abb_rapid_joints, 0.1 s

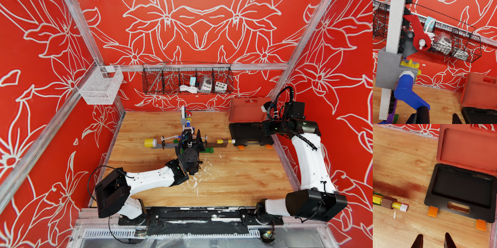R joints -9 79 88 -60 -18 -20, 352 -315 290, 66 19 -73, 28 -96 0, 20. L joints -60 83 48 40 -55 -12, 309 24 295, 99 -11 3, -12 -95 28, 36. Camera -138 59 881, 65 1 -76, 0 -100 -1
T_ROB_R: MoveAbsJ [-9.5,78.6,88.0,-59.7,-17.8,-20.4], vmax, fine, tool0;
T_ROB_R: g_MoveTo 20.2;
T_ROB_L: MoveAbsJ [-60.5,83.3,48.2,39.7,-54.7,-12.2], vmax, fine, tool0;
T_ROB_L: g_MoveTo 35.7;

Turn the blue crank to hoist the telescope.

T_ROB_R: g_MoveTo 20.3;
T_ROB_L: MoveAbsJ [-60.1,83.4,48.5,38.9,-56.7,-12.2], vmax, fine, tool0;
T_ROB_L: g_MoveTo 36.0;
